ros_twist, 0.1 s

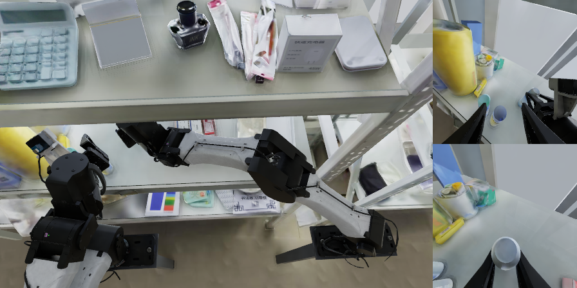R 354 297 108, 70 60 -38, 65 -76 -1, 31. L 217 366 204, 85 41 -33, 49 -84 22, 58. Camera -66 55 763, 44 -2 -90, -5 -100 0

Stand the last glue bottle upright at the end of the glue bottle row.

right_twist: {linear: {x: 0.044, y: 0.008, z: 0.029}, angular: {x: 0.52, y: 0.06, z: 0.10}}
right_gripper: {position: 0.000}
left_twist: {linear: {x: 0.006, y: -0.084, z: -0.001}, angular: {x: 0.15, y: 0.14, z: -0.68}}
left_gripper: {position: 0.058}
